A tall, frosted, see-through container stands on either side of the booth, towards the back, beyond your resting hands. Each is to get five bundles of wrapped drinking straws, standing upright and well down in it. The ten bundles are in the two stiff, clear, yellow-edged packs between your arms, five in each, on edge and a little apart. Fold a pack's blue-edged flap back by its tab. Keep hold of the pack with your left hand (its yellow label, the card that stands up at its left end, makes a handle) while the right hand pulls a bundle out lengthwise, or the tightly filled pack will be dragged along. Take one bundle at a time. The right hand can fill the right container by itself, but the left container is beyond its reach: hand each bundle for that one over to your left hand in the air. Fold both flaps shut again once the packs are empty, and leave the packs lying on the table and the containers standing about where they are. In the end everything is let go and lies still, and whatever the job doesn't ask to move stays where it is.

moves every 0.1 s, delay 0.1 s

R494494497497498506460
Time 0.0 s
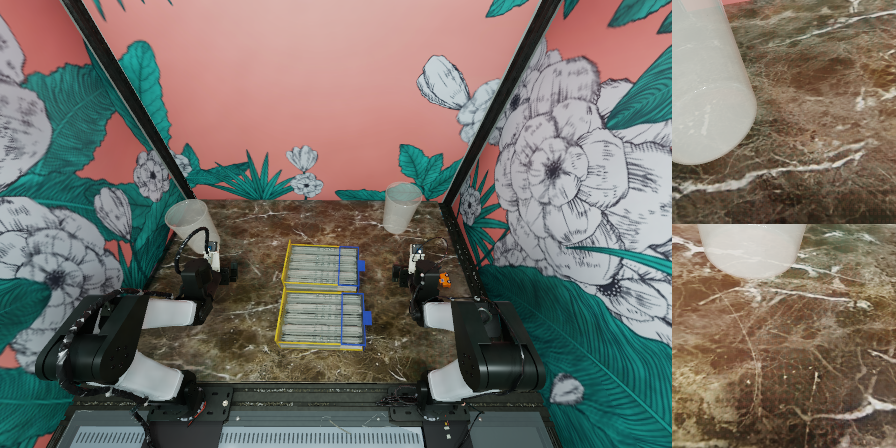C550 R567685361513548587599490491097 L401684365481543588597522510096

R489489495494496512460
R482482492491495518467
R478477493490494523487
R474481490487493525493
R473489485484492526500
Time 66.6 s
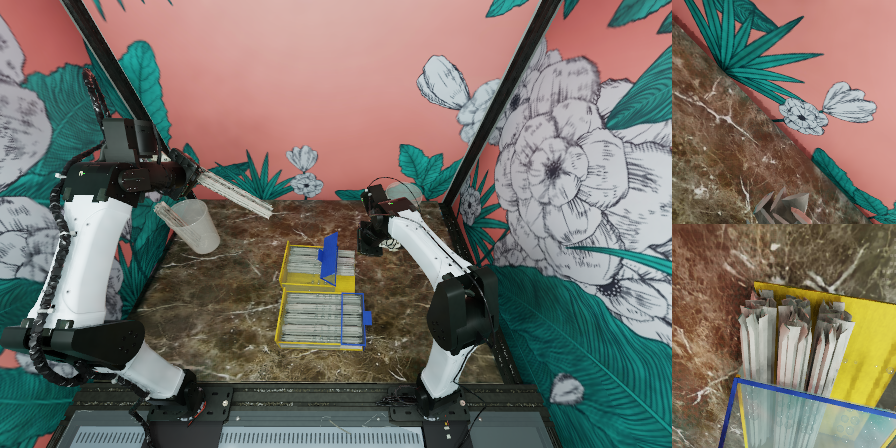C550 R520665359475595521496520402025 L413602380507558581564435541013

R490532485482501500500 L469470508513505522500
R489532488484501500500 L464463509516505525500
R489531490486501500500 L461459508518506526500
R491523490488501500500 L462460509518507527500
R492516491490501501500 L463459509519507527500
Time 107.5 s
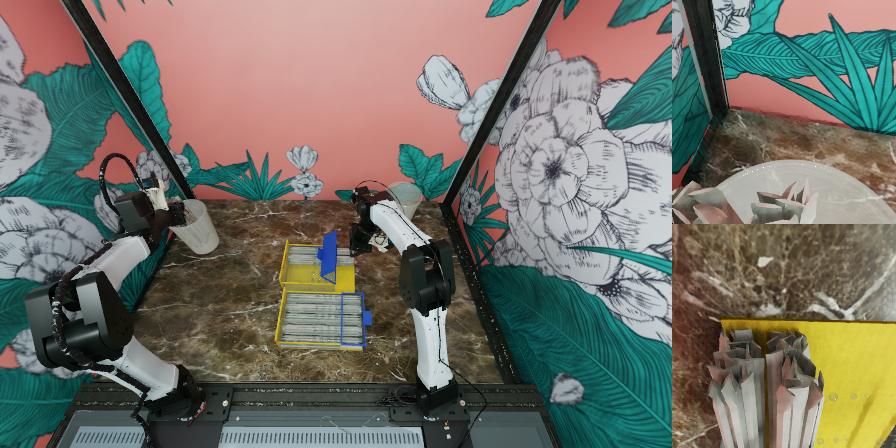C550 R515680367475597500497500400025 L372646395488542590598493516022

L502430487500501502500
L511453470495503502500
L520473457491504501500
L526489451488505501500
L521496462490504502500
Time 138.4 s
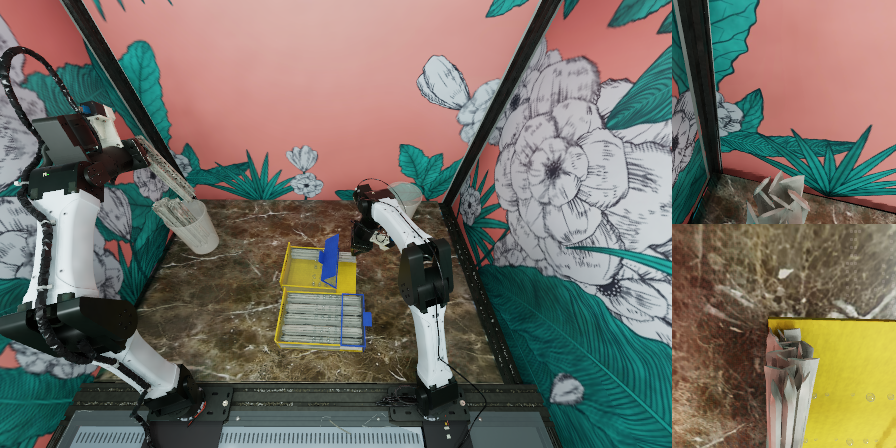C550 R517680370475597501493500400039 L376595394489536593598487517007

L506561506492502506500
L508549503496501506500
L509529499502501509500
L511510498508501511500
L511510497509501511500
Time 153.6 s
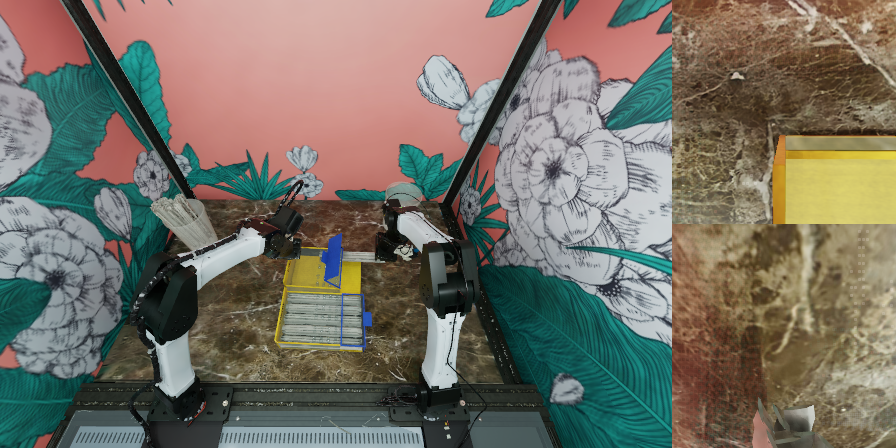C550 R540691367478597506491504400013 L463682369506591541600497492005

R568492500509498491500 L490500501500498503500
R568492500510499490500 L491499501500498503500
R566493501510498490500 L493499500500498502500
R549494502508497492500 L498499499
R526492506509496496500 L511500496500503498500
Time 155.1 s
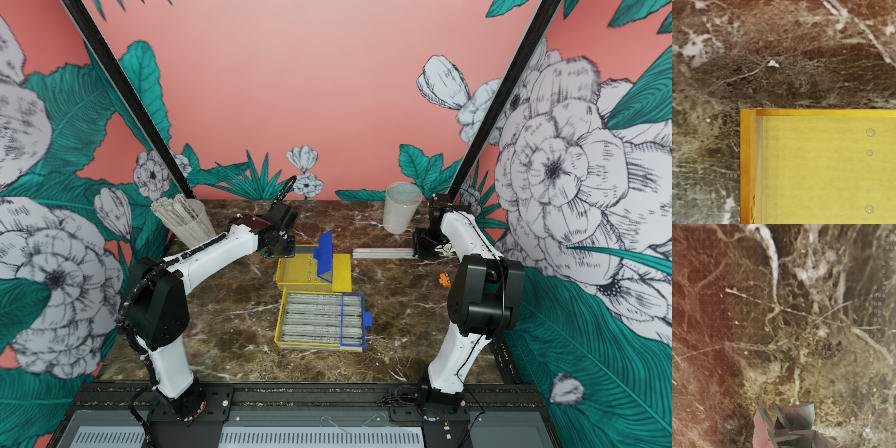C550 R567674364487597521494520402013 L459670366505591542600493504045

R498432522526495503500 L484451488497480477507
R491433523526495504500 L484458488495480478506
R485433524527495504500 L487457488495480477500
R476440522526495503500 L488453488496480476505
R469446520524495502500 L488451488497481476500
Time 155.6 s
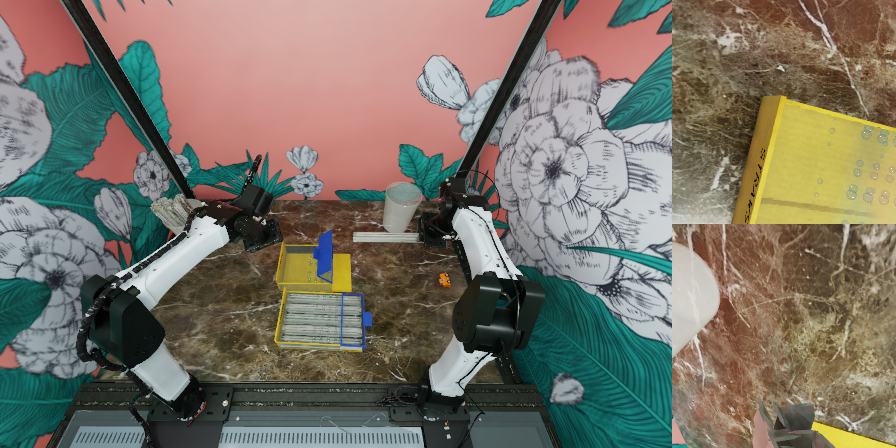C550 R565656367484591537496537407013 L452655364516590541591471529055

R460454520523496503500 L489452488497481476500
R458460521523497503500 L491454488497481476500
R472467521520499502500 L495467490497486482500
R472474520518500502500 L498469490497486482505
R469478520518501502500 L499469492497486481505
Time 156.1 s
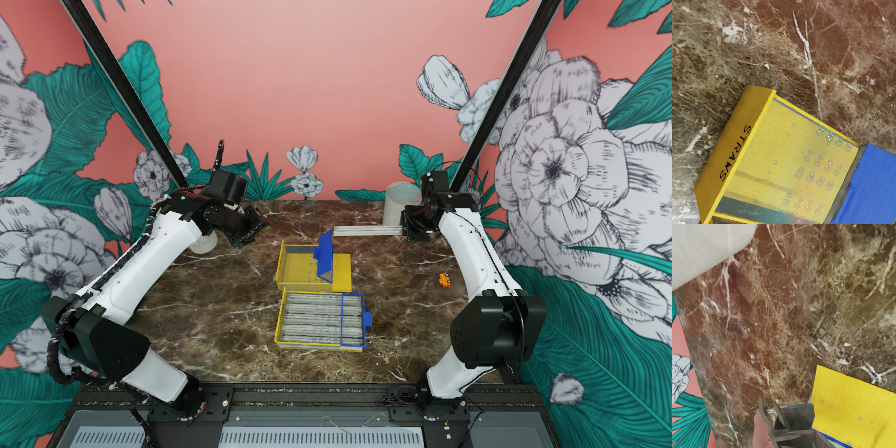C550 R550648367480587545500546411013 L448643362525587543576455547057

R462479519518501502500 L501465494498483478500
R455476518519500503500 L502461496500481476500
R456476521519501503500 L509466496500482476500
R458478523518502503500 L515472496499482476500
R472479522517502503500 L513479499500487481500
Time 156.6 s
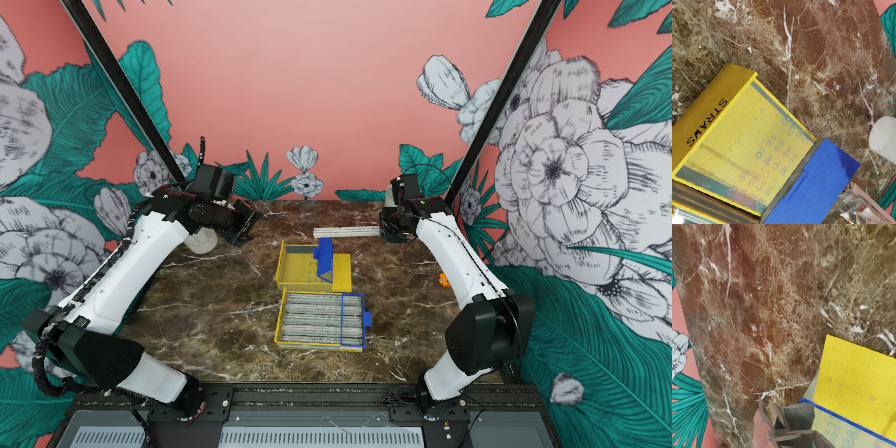C550 R534649367480585548502549413013 L448636360533583546555444562061

R471478523517502504500 L515483502500486481500
R467476524517502505500 L519486503500485480500
R473478524516502504500 L517489502500488483500
R467480523516501505500 L517489504500488483500
R470479524515502505500 L516490506500488483500
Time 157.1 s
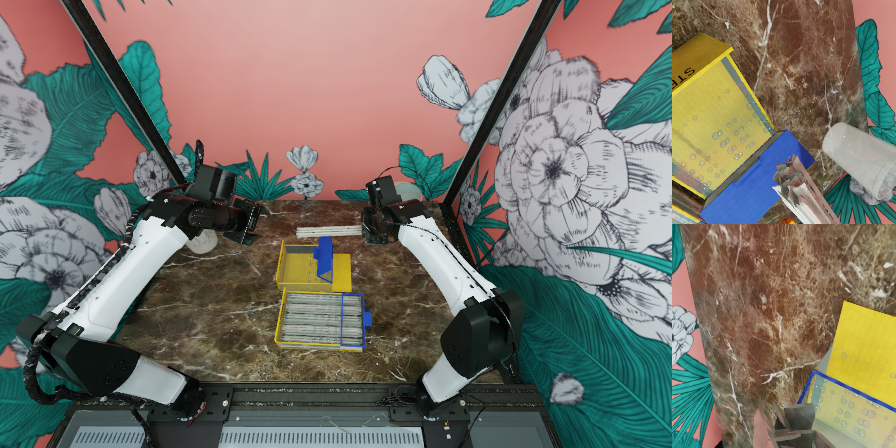C550 R521648367481583552503553416013 L453633361538578550531438572061

R470478524515502505500 L517491506500489484500
R476477523515501505500 L513491504501492487500
R479476524515501505500 L512489504502493488500
R482475524515501506500 L510490503502493489500
R480476524515501506500 L510490502502494490500
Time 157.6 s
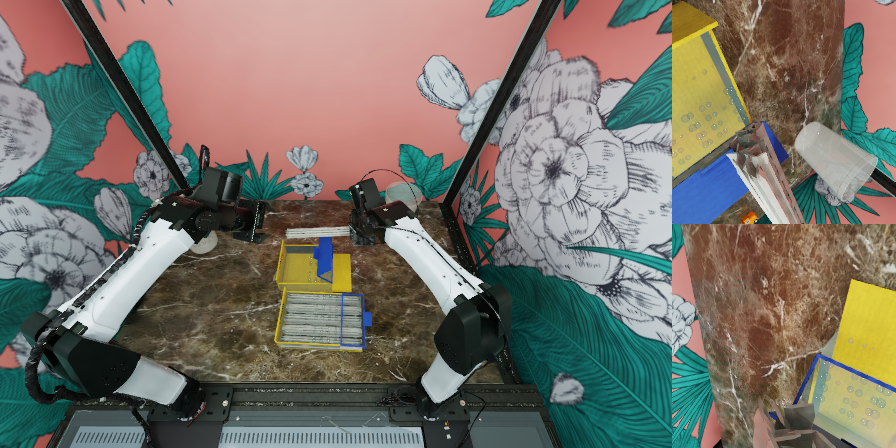C550 R515649368482583554503555416013 L457633362541575552516437576061

R480476523515500506500 L509489502502494491500
R481476523515500506500 L508488502503495491500
R482475523515500506500 L507488501503495492500
R482475523514500506500 L507489501502495492500
R481475523514500507500 L507489501503495492500
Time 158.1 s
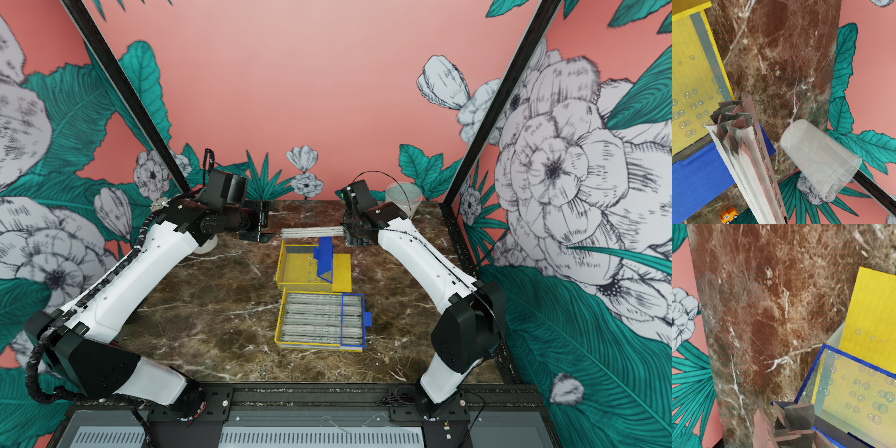C550 R510649368483582555503557418013 L460633363542573554507438578061

R484476523514500507500 L505489501503497493500
R487477522513500506500 L503490500503498494500
R490477522513500506500 L502489500503499495500
R490477521513500506500 L502489500503499496500
R490477520513500506500 L501490499503499496500
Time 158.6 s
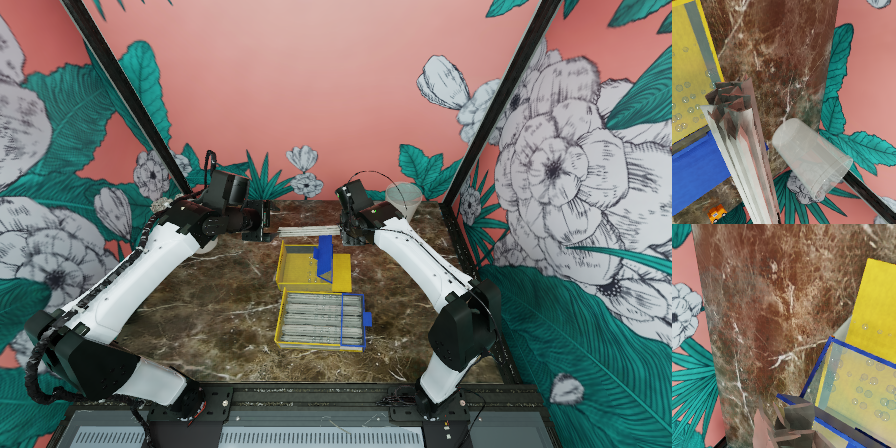C550 R509649368483581556503557418013 L461633363543571556503437578061

R490477520513499506500 L501491499503500496500
R491478519512499506500 L501494499502500497500
R492480517510499506500 L502497500
R493483514509499505500
R495486511507499504500
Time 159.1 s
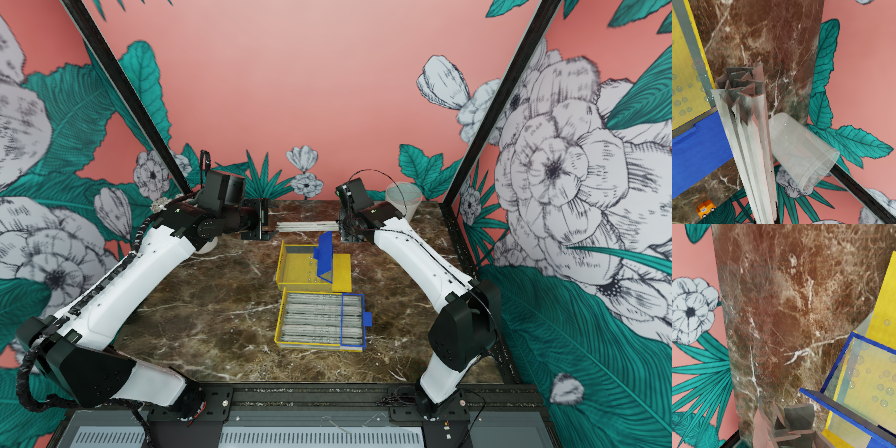C550 R507646371481577561501562422013 L461630363544568559500435576061

R496490507505499503500 L501502500
R498494503503499501500 L501502500
R499496501 L501502500
R500498499 L500502501
L500502501
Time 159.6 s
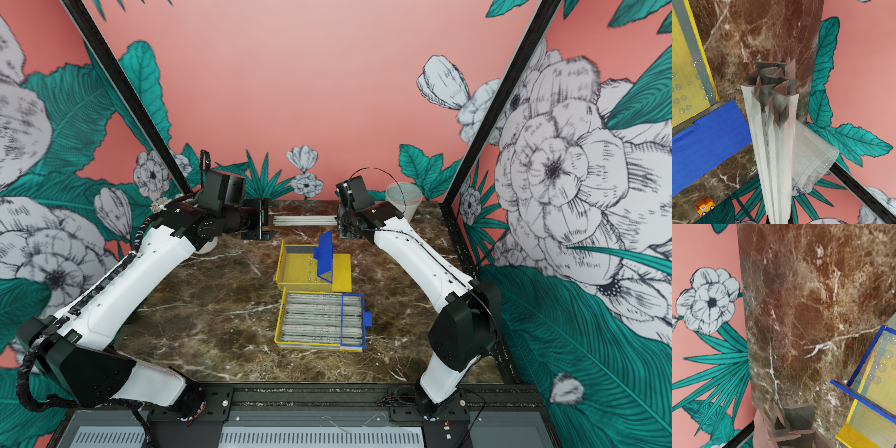C550 R506643374479573565500566425013 L461630363545568558500435576061

L500502501
L500502501
L500502501
L500502501
L500502501
L500502501
L499515508
L499525514499501500500
L499532517
L499528520500502500495
L500519519502501499495
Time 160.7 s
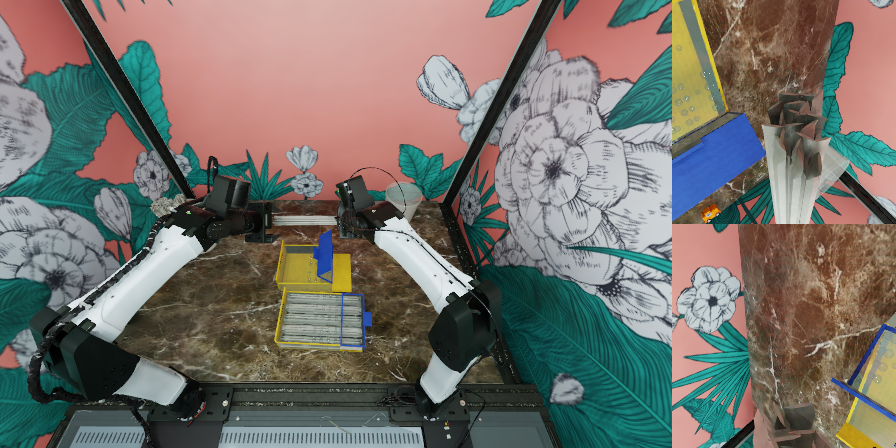C550 R506643374478573565501567425013 L461638366545570556500438578060

L501510517504501499494
L501508514504501499494
R500502500 L501507511503501499494
R500502500 L500507510502501500494
R500502500 L499507509502501500494
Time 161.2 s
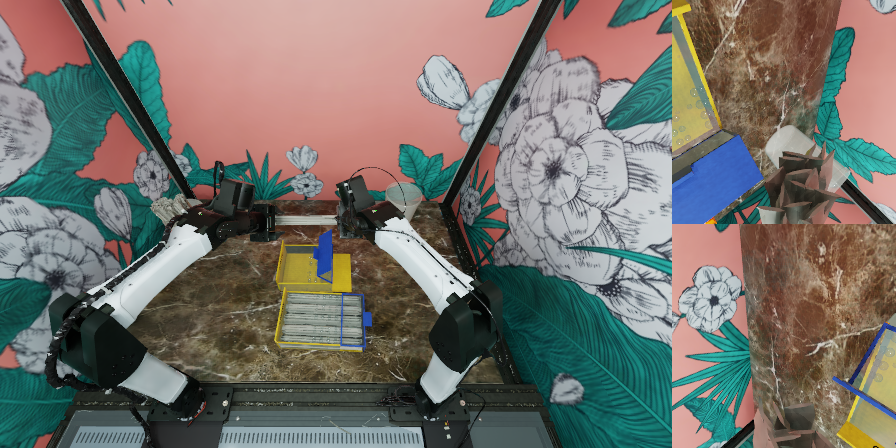C550 R506643374478573565500567426013 L462643371546569556500437577050

L498508509502501500494
L498508509502500500494
L498508508501500500494
L499505506501501501494
L498503504501501501494
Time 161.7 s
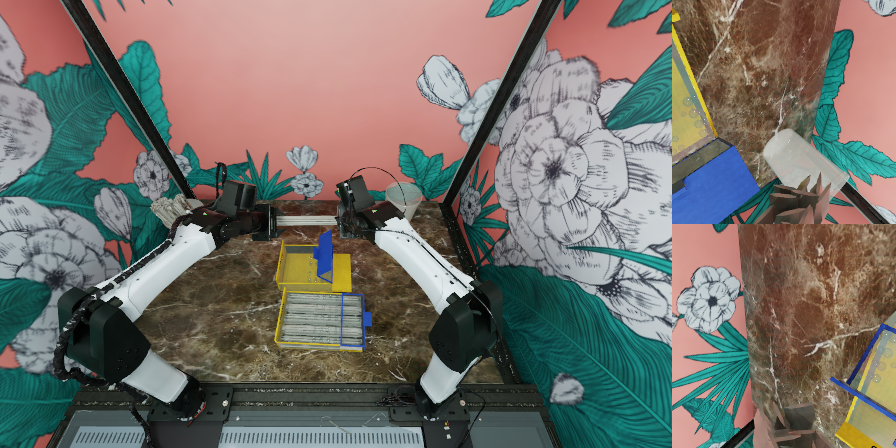C550 R506643374478573565501566425013 L462645373546568557499436577039

L498501503501501501494
L498500502501500500494
L498500502501500500494
L498500502501500500494
L499501501501500500494
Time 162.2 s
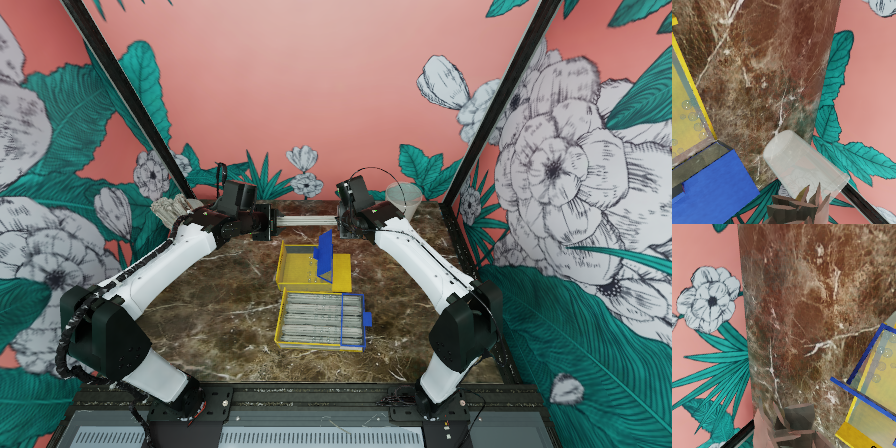C550 R506643374478573565501566425013 L462646374546568557500436577029

L499501500500500500494
L500502499500500500494
L500501499500500500494
L500501499500500501494
L499501499499500501494
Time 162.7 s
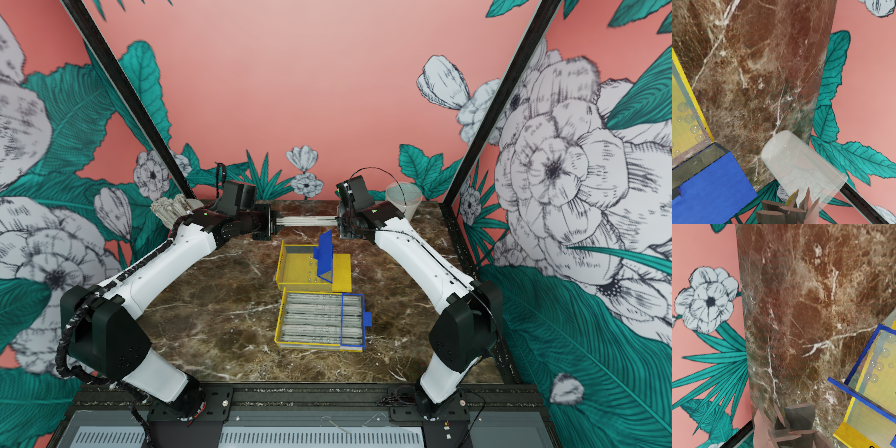C550 R506643373478574564501566425013 L462646374546567558500435576017

L499501499499500501494
R499499502 L499501499499500501494
R500499502 L499501498499500501495
R500499502 L499501498499500501495
R499499502 L499501499499500501495
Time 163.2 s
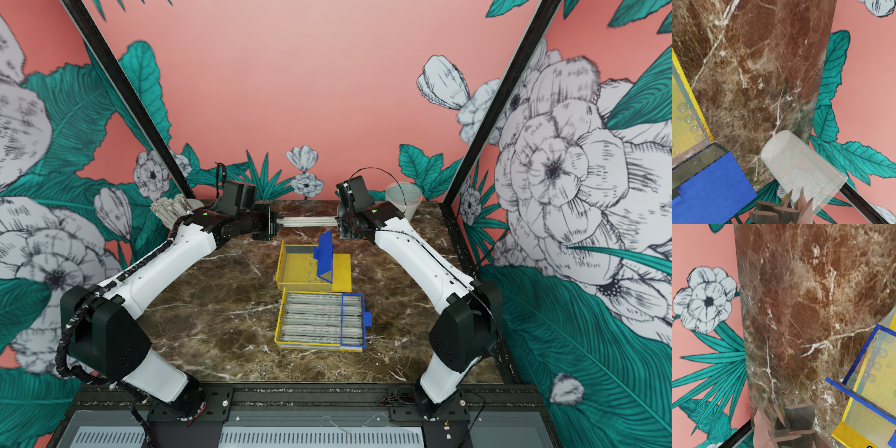C550 R506643373478574564501566425013 L462646374546567558500435576013

R499499502 L499501499499500501507
R499499502
R500499502
R500499502
R500498502
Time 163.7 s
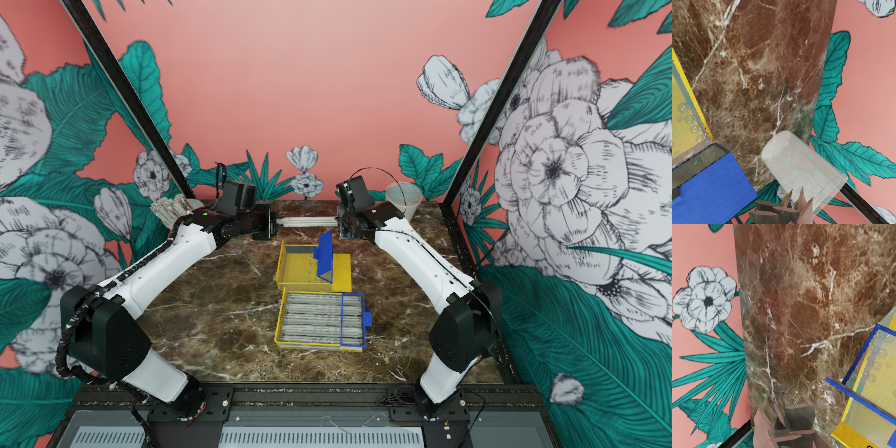C550 R506643373478574564501566424013 L462646374546567558500435576013

R500498502
R500498502
R500498502
R500498502
R500498502
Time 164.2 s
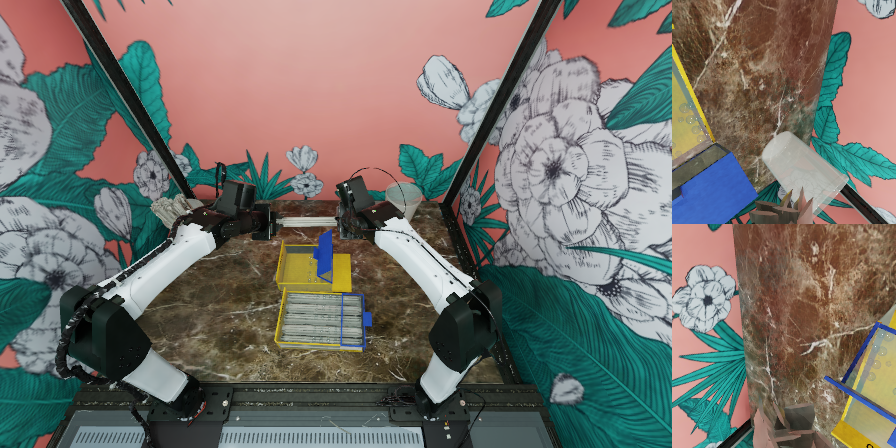C550 R506643373478574564501565424013 L462646374546568558500435576013

R500498502
R500498501
R500498501
R501498501
R501498502501501500517
R501498501501501500517
R501499500500501500511
R501502498
R501502498
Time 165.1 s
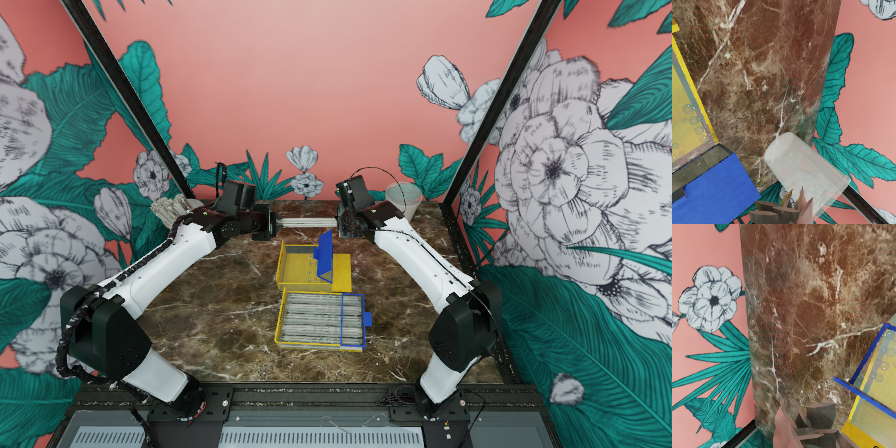C550 R506643374478573565500567425029 L461646374546568557500436577013

R501502498
R511497491 L487496499
R522491483497499499500 L473493497502501501500
R519488477498495496500 L462485498504501505500
R517485473498491494500 L457477497506501509500
R510488470498488491500 L459468495509503512500
R506498474496489491500 L472466497510502509500
R497511476494485486500 L475453502513503512500
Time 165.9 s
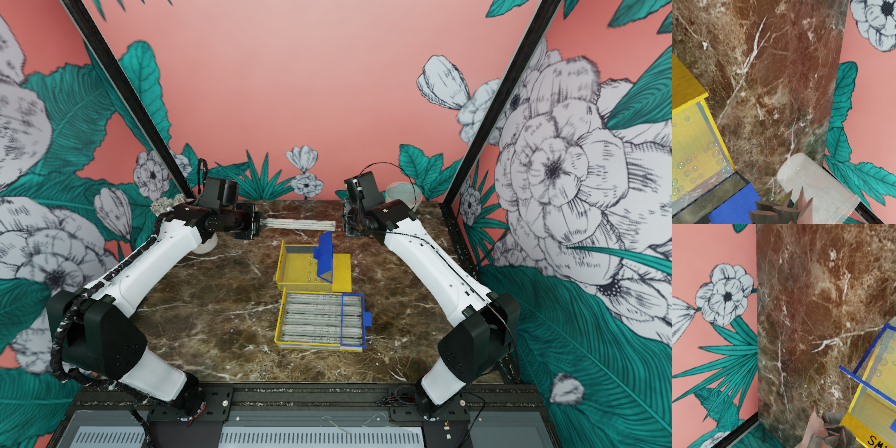C550 R510635370478571567506570428029 L447645375539573556508436577013

R491519478493482482500 L475447504515504516500
R485521477494479479495 L472440506517504519500
R483525477493478478495 L468444506516503520500
R489527480492482481494 L474460503512502517500
R491526480492483481494 L473462503511502517500
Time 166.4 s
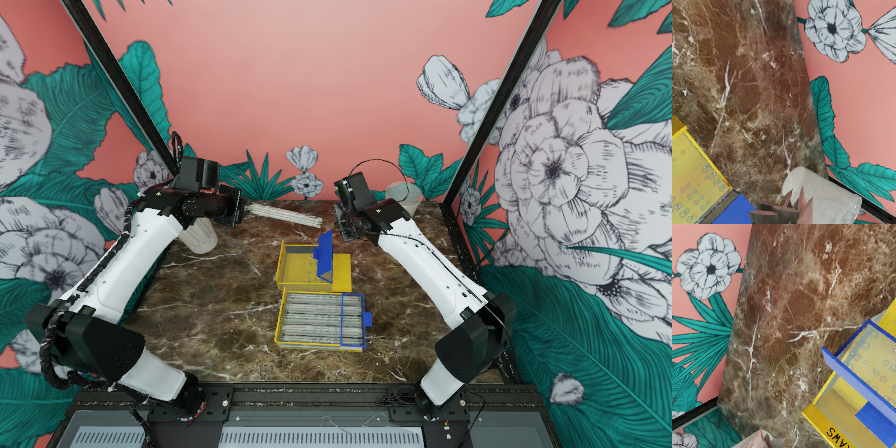C550 R504636367477574564529568432025 L439629376530571564526429566013

R491524480493482480494 L473462504511502518500
R492522481493484482494 L476465505511501516500
R490523480493482481494 L474461506512501517500
R491525479493482479494 L471461506513502519500
R493523480493484482494 L475465507512501515500
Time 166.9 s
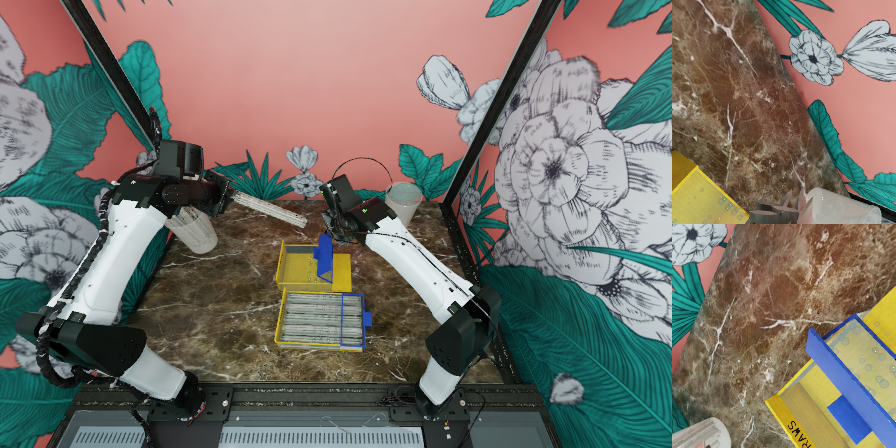C550 R498639364480578560553560440013 L430617377518569570546431556013

R492524479493483480495 L472463507513501517500
R492524479492481479495 L471461508513502519500
R495522481493485482495 L476466508512501515500
R493524479492483480495 L473463509514501516500
R494525478492482478500 L471462509515501518500
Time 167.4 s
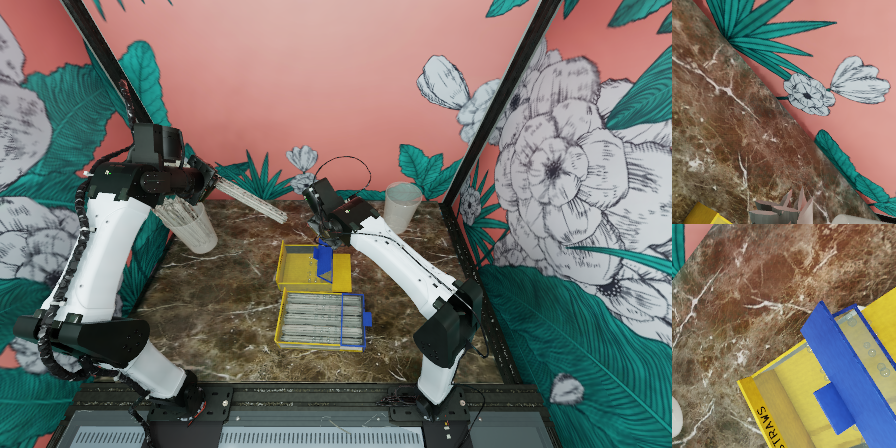C550 R492641361482581556571550451000 L422608379509564576562437546013

R496523480493485481500 L475463509515501515500
R494524479493483479500 L472459510516501517500
R495525477492482477500 L469458512517502519500
R491525478493479475507 L465453512520503522500
R490527476492477474500 L463451511522504523500
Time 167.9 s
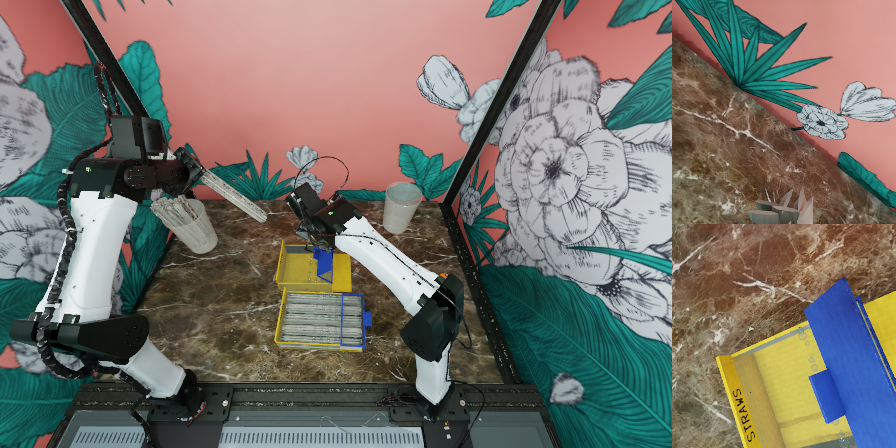C550 R484644359486583554587536467000 L411601381500558582577448537013

R491527476493477473500 L464450512523505524500
R491525477493478474500 L465447512524506525500
R492524477494478473500 L463450513523507526500
R494524477493479473500 L464452513522507525500
R501523479493484477500 L473458510520506519500
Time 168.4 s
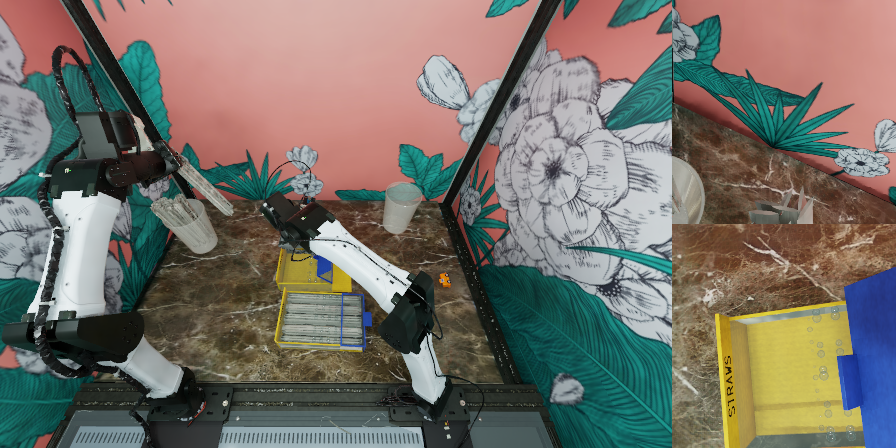C550 R475647355491585552598518489000 L397595386491547588591467527013

R509521483493490481500 L479465507516505515500
R515518485493494485500 L483471506514504511500
R515515488493497489500 L483473504513503509500
R513515488493497490500 L483477504512502507500
R512515488493498491500 L487478504511502506500
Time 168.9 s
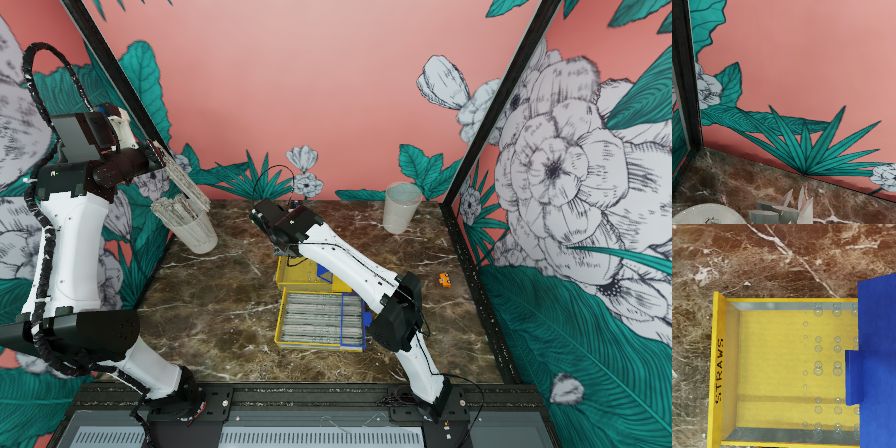C550 R473649354495586552600507498000 L387593389488540591596482520013

R512515488493498491500 L490476504511502505500
R510514489493498492500 L491476504511501504500
R508512491494499494500 L491478505511501504500
R505509493496499496500 L490479506511501504500
R502504496 L490481506510501504500
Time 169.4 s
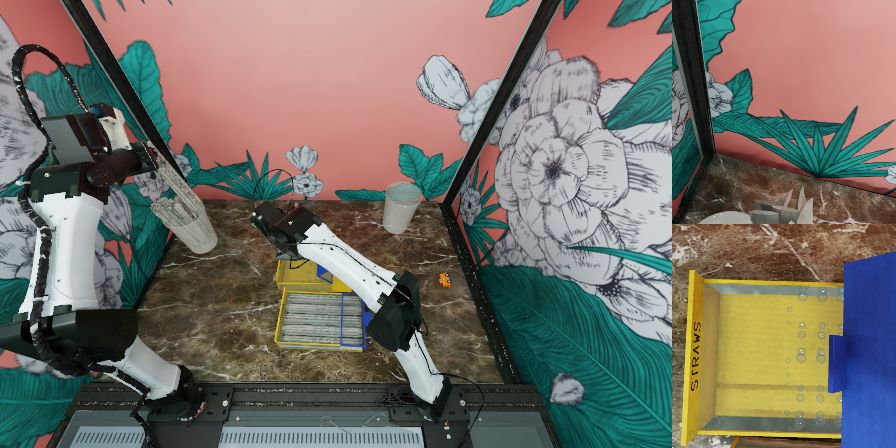C550 R476652352500588547600500500000 L383593389488539591597486518013

R500501497 L492481506510500502500
R500501498 L495481506510500501500
R499501498 L497481505510500501500
L498481505510500501500
L497481504509500501500
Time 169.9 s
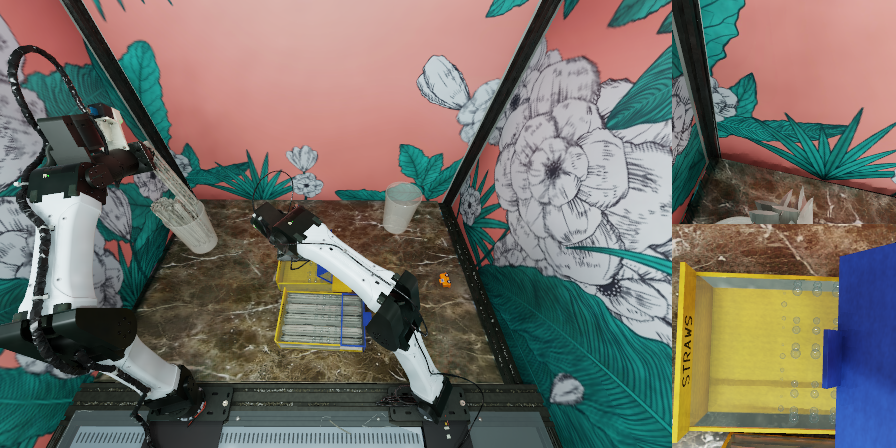C550 R477652351501589546600499500000 L382593389488538592598488518013

L498479504510500500500
R499498499 L498479503509499500500
R499498500 L499481503508499500500
R499497500 L500485501507499500500
R499496501 L500488500505499500500
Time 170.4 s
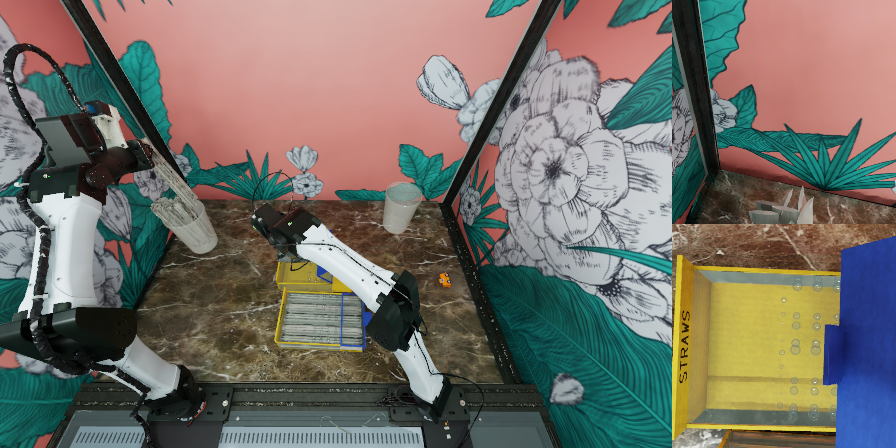C550 R477653350501589545600498500000 L381590390488534593598488517013

R499496501 L500492499503500500500
R499496501 L501492497
R499497501 L501494497
R499496501 L501494496
R500497501 L501494496
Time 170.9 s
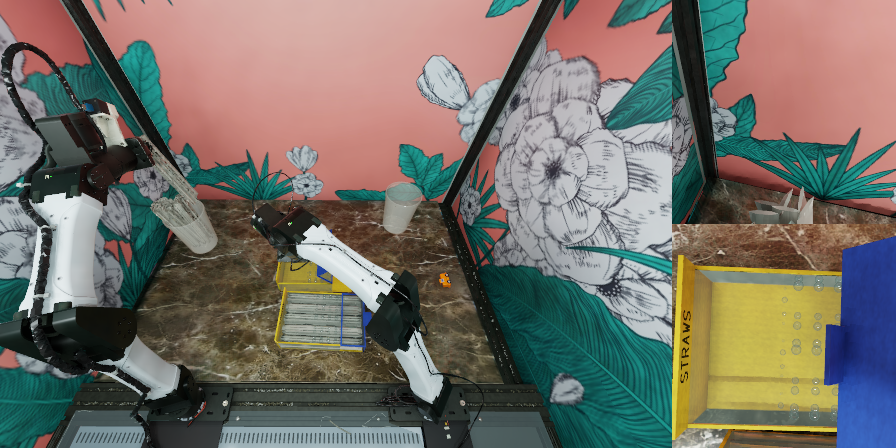C550 R477653351501589545600499500000 L381589391488532594598487517013

R500497500 L501494497
R500497500 L501495497
R500497500 L501496498
R501497500 L500497498
R500497500 L500498499
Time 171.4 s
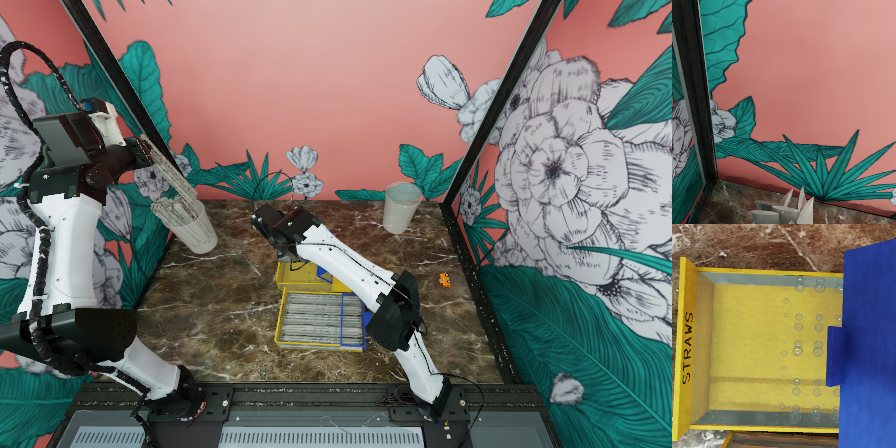C550 R476653351501589546600499500000 L381588391488531594598487517013

R500497500
R501497500
R501497500
R500498500
hold
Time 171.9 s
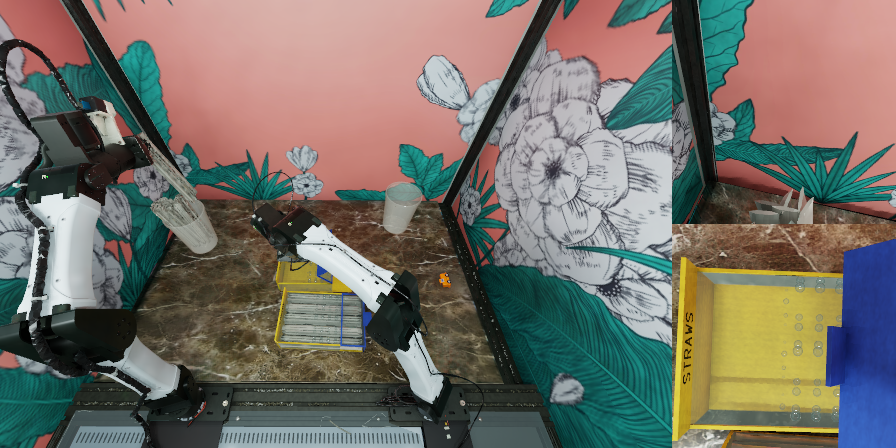C550 R476653351501589546600499500000 L381588391488530595598487516013

hold
hold
R501512508500501499504 L497508503497500499504
R501525515 L494515506495500498500
R501531518500502498500 L493519508494500497500
R502538519499502497500 L491536515490501498500
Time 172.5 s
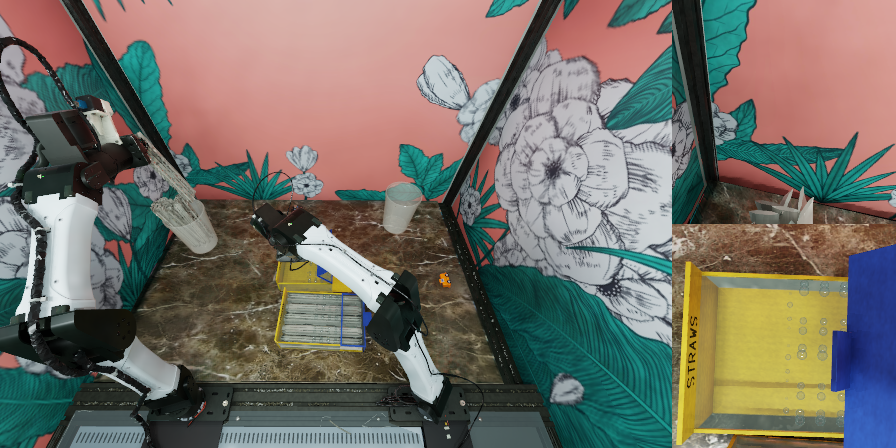C550 R476654352500589546600500500000 L380586390488530595598487517013

R500538521500501497500 L490552522487502498500
R499545522499501495500 L488564526484502499500
R504546520498500496500 L495569522487501503500
R510545518498500497500 L503571516491501506500
R513538514498500497500 L506559512495501507500
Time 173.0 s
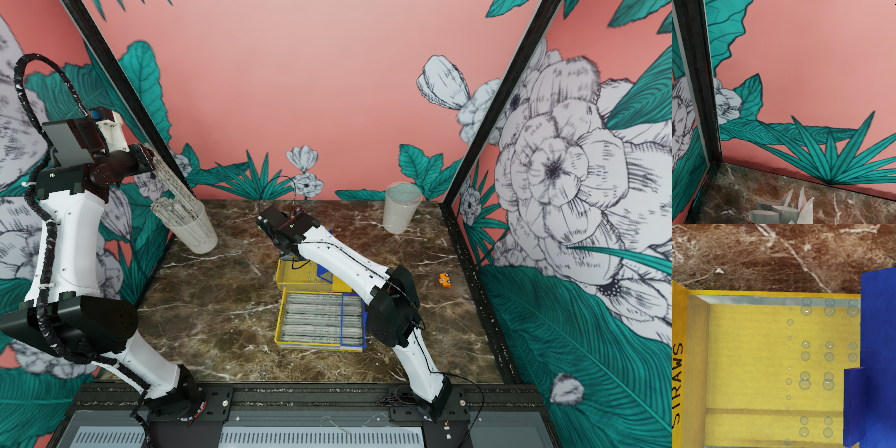C550 R477664358502588547600499499000 L377605394489543589598488518013

R516519510499500500500 L508540509501501510500
R517499508501500504500 L510524507506501511500
R522490504501499505500 L510527505506500512500
R526487504501500504500 L508533506505500511500
R528490504 L506539508504500510500
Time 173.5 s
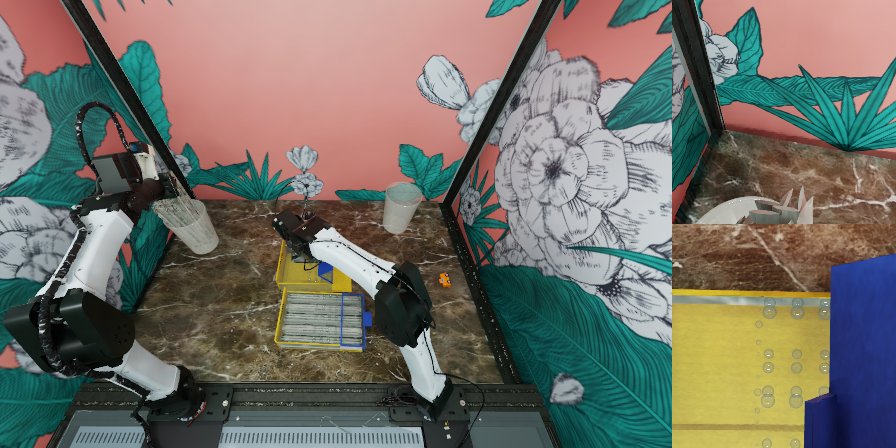C550 R484667359500589546600500498000 L381622394487545588598495517013

R529498503 L505541507504499509500
R533505501 L503540507504499507500
R535508500 L502538507504499506500
R529507501 L501529507504500505500
R531509502 L501525506503500504500
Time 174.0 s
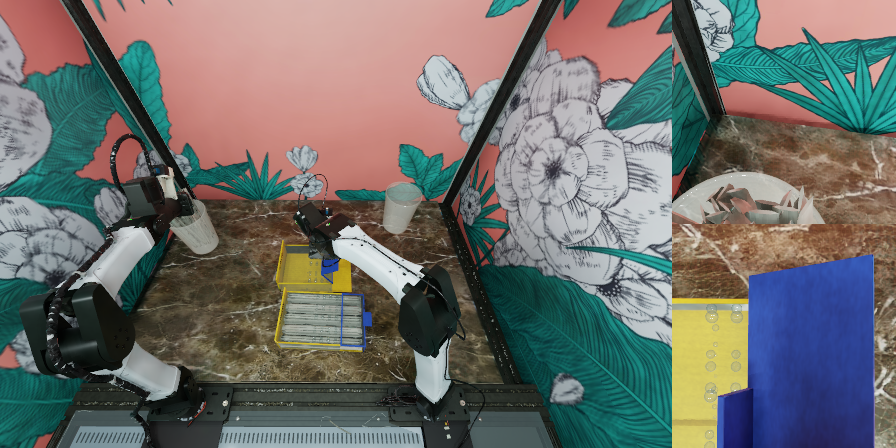C550 R496663359500589546600501497000 L382638395484544588599501517013

R533513503 L502525506502500503500
R537524501 L497524504501500501500
R538531501 L491525502500500498500
R530538502 L489523501499500496500
R522543502 L487525501499500495500
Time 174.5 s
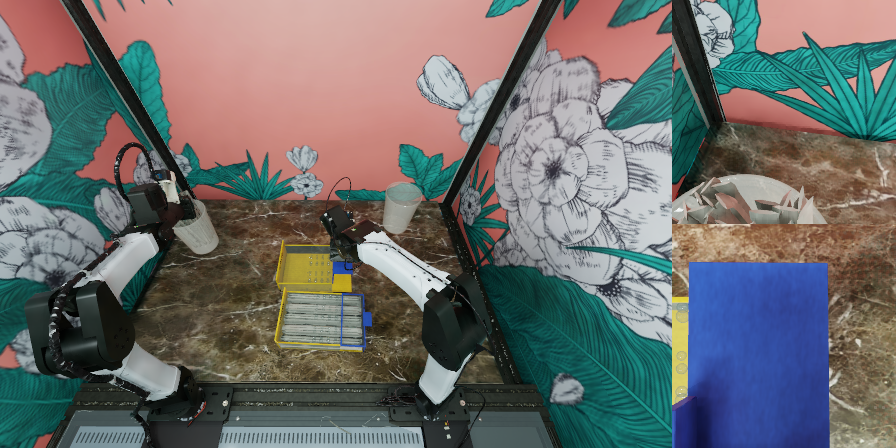C550 R511667359501588547600501496000 L381640395484539591599501517013

R511547502500496500500 L491526501498500496500
R502548502500496500500 L496526502497500497500
R495539503500496501500 L500526503496500498514
R493532505500497501500 L501526503496500499511
R494527504 L500511503497500499506
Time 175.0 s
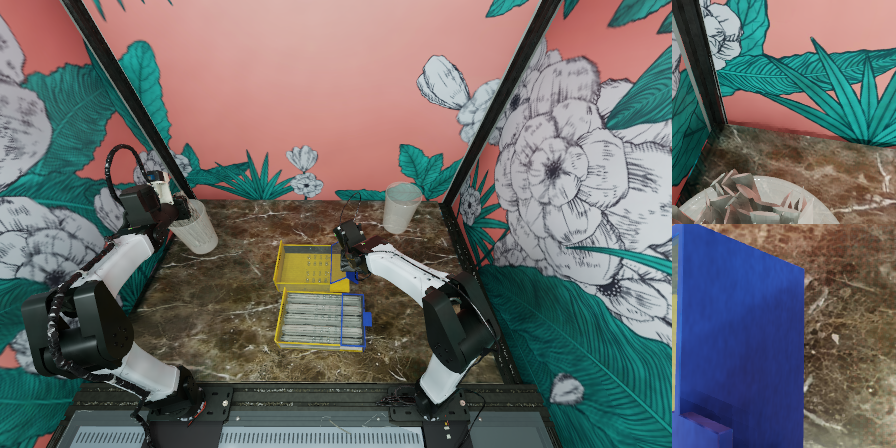C550 R517679358502588547600500497000 L378640395485538591599497517020

R496525502 L500496503497500499500
R497523500497498500500 L501480502
R498522499497498499500 L501479502
R498523498497498499500 L502476494497501500500
R498522498496499499500 L504480485493501500500
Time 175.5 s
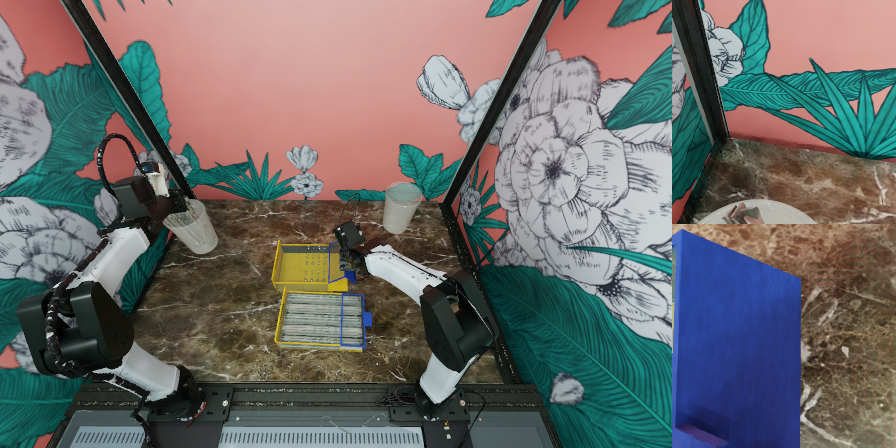C550 R516681360500587549600501498000 L378633397485537592599497517024

R499520497496499499500 L505479483493501500500
R502506498497499502500 L508481471493502500500
R506491499499500504500 L511491461491503500500
R509480500500500507500 L513503452487504500500
R509478501501500506500 L511512461487503500500
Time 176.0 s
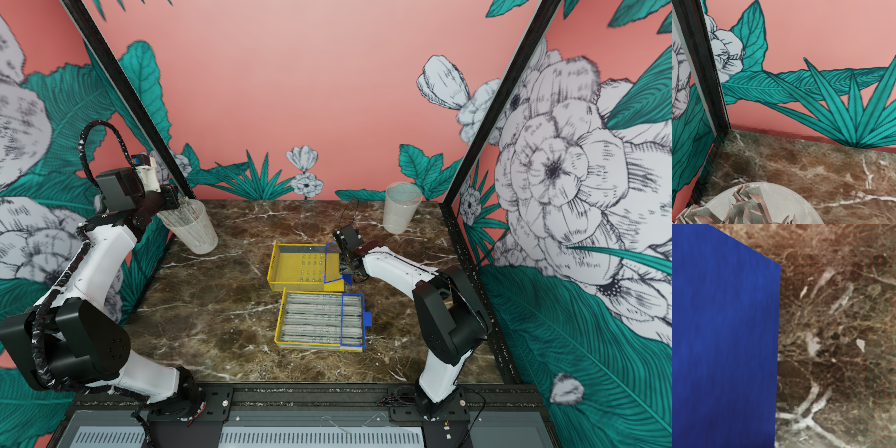C550 R516686359498590545600503500000 L380623387487542590599498515024

R514474491501501508540 L517524462485503500512
R516473481500500510540 L522531463484504500512
R520474472499500513531 L527534458483504500507
R515477478499500511507 L523525466487503501500
R513479476499500512500 L523521466487503501500
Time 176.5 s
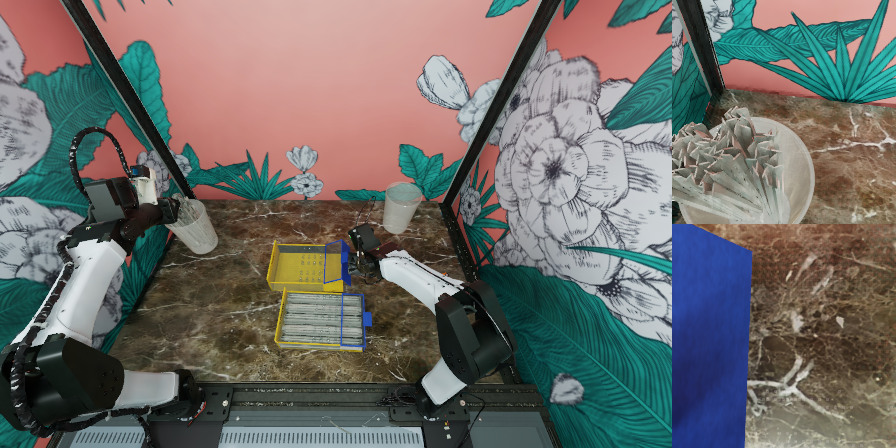C550 R521680354488589544599514499043 L386627375490551585599498513034

R512483471499500513500 L522523464486502501500
R515485463498500515500 L524528458484502500500
R511483473500500512500 L519526465486502500500
R508481475500500513500 L518526464486501501500
R508484472499499514500 L520527463485501501500
